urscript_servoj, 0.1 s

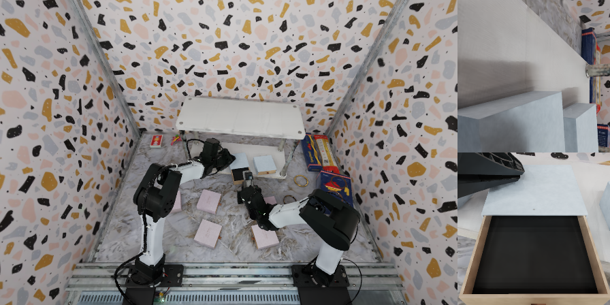R joints 50 105 39 37 36 18, 350 -38 87, 91 16 -38, 18 -98 0, 9. L joints -25 118 75 9 22 -57, 479 12 113, 54 -67 -51, 5 -58 81, 5. Camera -117 52 870, 64 -2 -77, -1 -100 2
servoj([0.8749, 1.8296, 0.6811, 0.6482, 0.6366, 0.3125]) # right
rq_move(231) # right
servoj([-0.4382, 2.0656, 1.3141, 0.1607, 0.3778, -0.9893]) # left
rq_move(242) # left

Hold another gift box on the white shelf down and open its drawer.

servoj([0.9215, 1.7761, 0.6274, 0.6034, 0.6794, 0.3562]) # right
rq_move(255) # right
servoj([-0.4327, 2.0821, 1.2938, 0.1078, 0.3664, -0.9822]) # left
rq_move(243) # left
